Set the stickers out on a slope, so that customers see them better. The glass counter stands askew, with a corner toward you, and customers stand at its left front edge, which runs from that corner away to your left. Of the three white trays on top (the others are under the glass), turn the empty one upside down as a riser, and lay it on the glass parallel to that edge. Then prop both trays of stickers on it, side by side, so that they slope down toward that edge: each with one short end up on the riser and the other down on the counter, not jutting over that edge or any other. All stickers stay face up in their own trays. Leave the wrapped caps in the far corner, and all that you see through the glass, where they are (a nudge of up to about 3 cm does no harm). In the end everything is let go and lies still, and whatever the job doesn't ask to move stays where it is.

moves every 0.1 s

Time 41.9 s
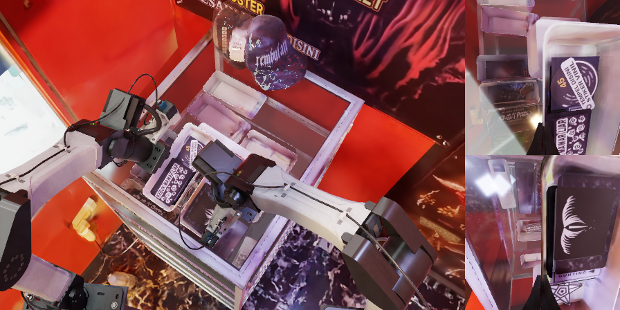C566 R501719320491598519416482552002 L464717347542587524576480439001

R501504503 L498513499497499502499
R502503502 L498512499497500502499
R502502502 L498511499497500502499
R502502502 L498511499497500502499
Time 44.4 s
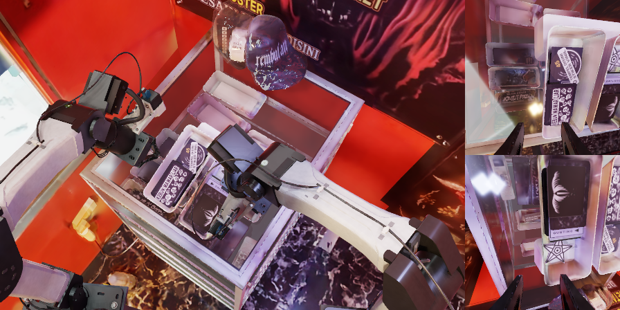C566 R508702323487596524420476555039 L455702344537591517579478443039

R540443538505515505540 L457433517506503497540
R542446538505516504540 L454440516508505496540
R542447536505515504531 L452446514508506496531
R542447536506515504513 L452449514509507496513
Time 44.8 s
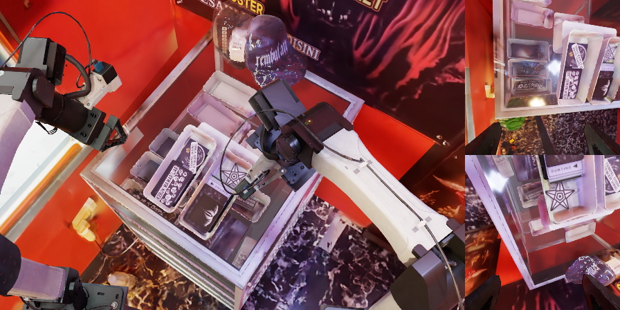C566 R524689334492596527433475570088 L437684346538591518581477446088

R526460524505510503506 L471466513508507497506
R509476512504504502500 L490480511508507497500
R499488503 L502489508506506497500
R498491501 L504491506504505497500
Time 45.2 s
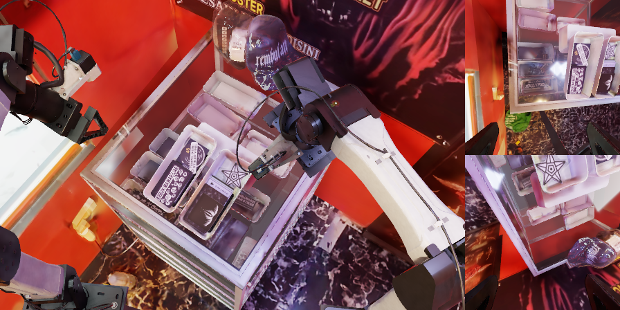C566 R530683339492595530439472574091 L431680348539590520579479442091

R498491501 L504491506504504497500
R497491502 L504491506504503497500
R497492502 L503493505503502498500
R498495501 L502495503
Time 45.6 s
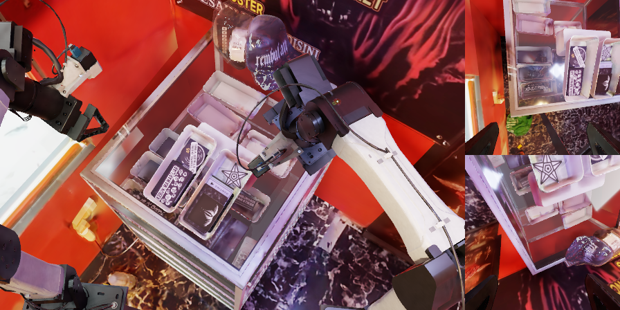C566 R530681339492595531439471573091 L432678349541589521577479439091

L501498502
hold
hold
hold
